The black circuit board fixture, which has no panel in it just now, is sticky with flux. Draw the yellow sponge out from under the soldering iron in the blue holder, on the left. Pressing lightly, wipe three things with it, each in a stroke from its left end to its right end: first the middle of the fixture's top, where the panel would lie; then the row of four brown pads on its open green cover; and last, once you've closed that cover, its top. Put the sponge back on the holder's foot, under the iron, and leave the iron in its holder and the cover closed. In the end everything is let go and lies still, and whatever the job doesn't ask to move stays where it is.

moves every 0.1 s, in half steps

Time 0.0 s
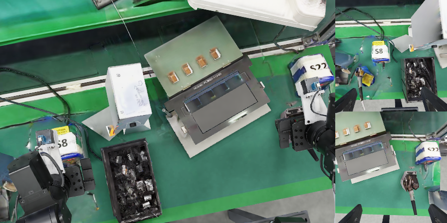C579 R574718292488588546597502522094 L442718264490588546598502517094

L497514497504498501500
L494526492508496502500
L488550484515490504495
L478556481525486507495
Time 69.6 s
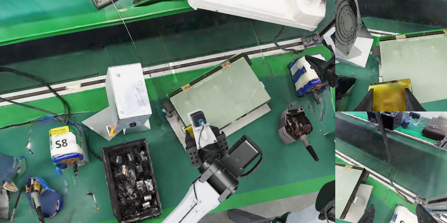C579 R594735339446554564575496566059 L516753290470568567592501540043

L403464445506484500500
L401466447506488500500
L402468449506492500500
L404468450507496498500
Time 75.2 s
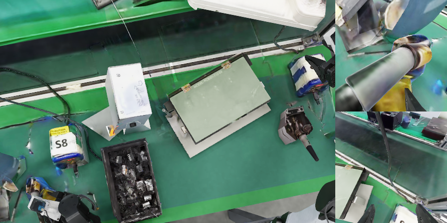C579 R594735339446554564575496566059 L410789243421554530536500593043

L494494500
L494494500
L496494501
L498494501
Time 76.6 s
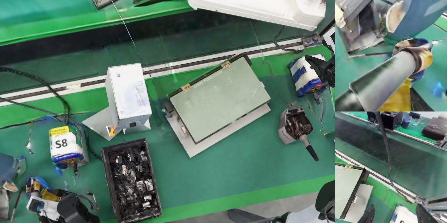C579 R594735339446554564575496566059 L410789243421553530535499594057

L519496499
L538488498500502500505
L554482495500504500505
L564490493495516496510
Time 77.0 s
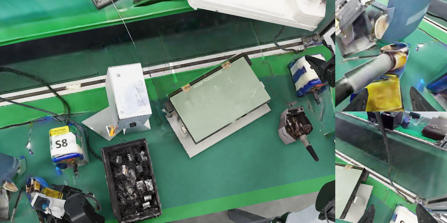C579 R594735339446554564575496566059 L415783247421549538541495591064

L570506487488524492507
L567516486480532490508
L563518489476540489505
L554506495474548490500
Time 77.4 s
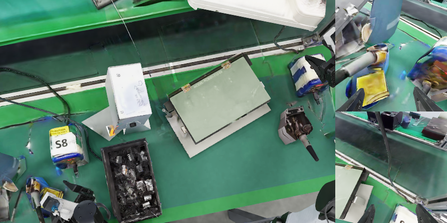C579 R594735339446554564575496566059 L423777248428547551555493584073

L547492503472554490500
L539476509472556490500
L539462517474560490500
L543464518474564490500
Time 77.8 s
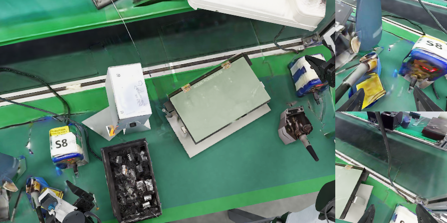C579 R594735339446555564575496566059 L425767249440551562571498571073

L546460521478566490500
L546464521484562491500
L545472523486556492500
L543494518490542493500
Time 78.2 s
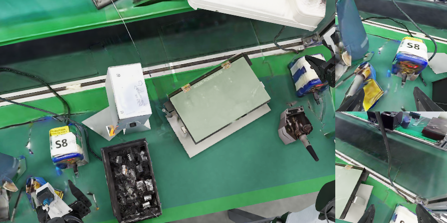C579 R594735339446555564575496566059 L428759251456556570585501553073

L534504512491530493500
L525510507495518494500
L515504504497512495500
L511500505499508496500
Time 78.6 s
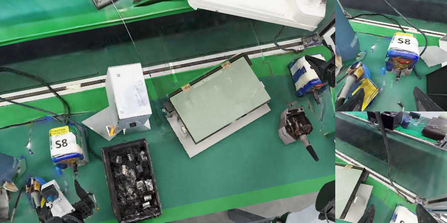C579 R594735339446555564575496566059 L431760252462559571589501546073

L507500506501506498500
L505500506
L503500503
hold
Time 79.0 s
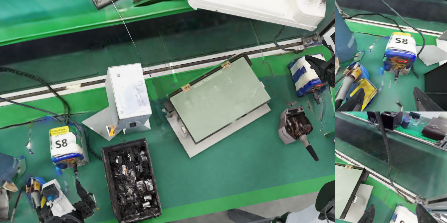C579 R594735339446555564575496566059 L431760252465560572590500544073

hold
hold
hold
hold
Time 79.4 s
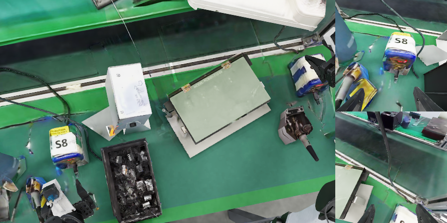C579 R594735339446554564575496566059 L431760252465559572590500544073

hold
hold
hold
hold
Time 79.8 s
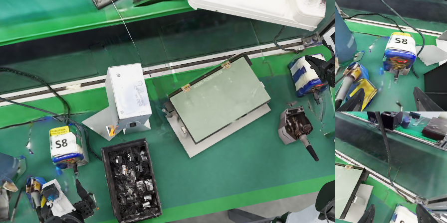C579 R594735339446555564575496566059 L431760252465559572590500544073

hold
hold
hold
hold
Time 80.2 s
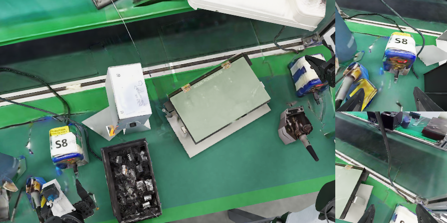C579 R594735339446555564575496566059 L431760252465559572590500544073

done
